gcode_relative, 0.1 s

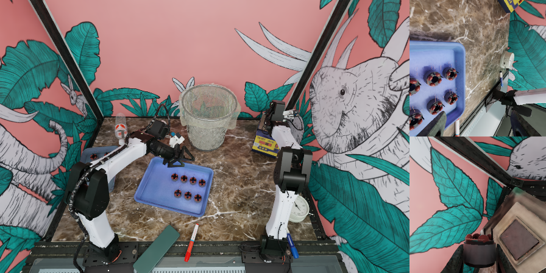R 614 -433 192, 81 -37 -46, -57 -29 -77, 34. L 323 21 174, -5 -79 -62, -9 -61 79, 70. Camera -125 -23 900, 63 -4 -77, -1 -100 4

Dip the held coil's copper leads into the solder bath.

T1 G91 G1 X0.0 Y0.0 Z-3.7 A0.0 B0.0 C0.0 S21.8
T2 G91 G1 X0.0 Y0.0 Z0.0 A0.0 B0.0 C0.0 S69.9
